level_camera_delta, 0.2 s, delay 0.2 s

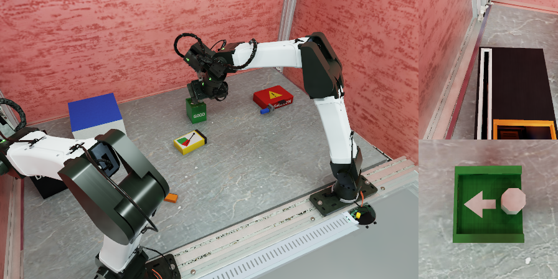R -24 562 840, -23 81 54, 92 0 39, 77. L -469 477 508, -50 52 70, 81 0 58, 40. Camera 701, -1 67 74, 100 1 0

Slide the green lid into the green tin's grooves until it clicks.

R498491501502501502501 L500500500500500500501
